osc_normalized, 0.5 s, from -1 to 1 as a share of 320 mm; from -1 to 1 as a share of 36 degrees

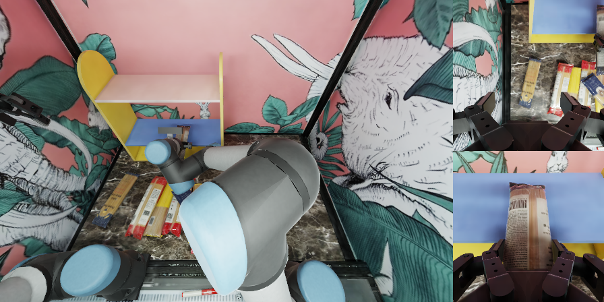R 499 186 185, 72 6 -69, 7 -100 -1, 59. L 290 485 486, 26 1 -97, 6 -100 0, 85. Camera -27 -59 798, 63 3 -77, 6 -100 1

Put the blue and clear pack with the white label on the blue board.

[0.089, 0.010, -0.002, 0.000, 0.000, 0.000, 0.54, 0.000, 0.000, 0.000, 0.000, 0.000, 0.000, -1.00]
